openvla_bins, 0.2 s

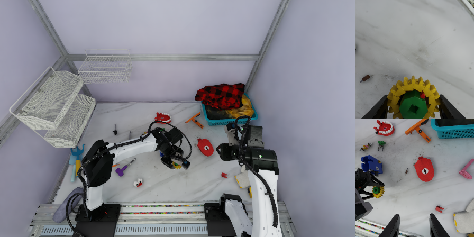R 199 136 681, -26 7 96, 96 -2 26, 39. L -3 235 822, 36 66 65, -60 71 -38, 64. Camera 883, 1 -62 -79

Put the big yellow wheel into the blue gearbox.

109 130 132 134 116 142 108 113 111 123 132 137 118 64
